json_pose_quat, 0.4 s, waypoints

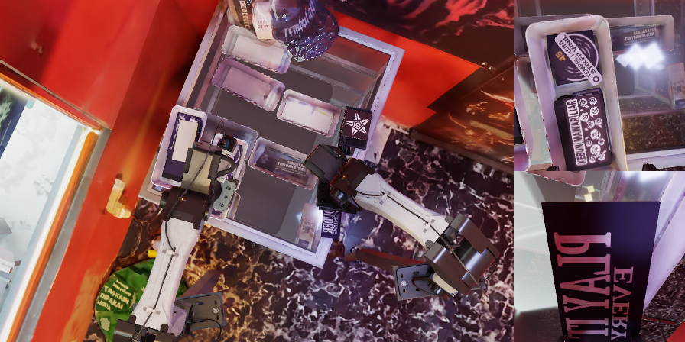R 209 -86 40, -18 7 -98, -25 -97 -2, 37. L 287 166 141, 21 -22 -95, -54 -84 8, 50. Camera 188 96 1333, 9 -1 -100, -14 -99 0
{"right": {"position": [0.209, -0.086, 0.040], "rotation": [0.024, -0.988, 0.126, 0.092], "gripper": 0.037}, "left": {"position": [0.287, 0.166, 0.141], "rotation": [0.080, 0.949, -0.275, 0.133], "gripper": 0.050}}

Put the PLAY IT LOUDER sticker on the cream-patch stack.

{"right": {"position": [0.225, -0.074, 0.084], "rotation": [0.097, -0.969, 0.185, 0.133], "gripper": 0.036}, "left": {"position": [0.277, 0.151, 0.153], "rotation": [0.162, 0.914, -0.317, 0.196], "gripper": 0.051}}
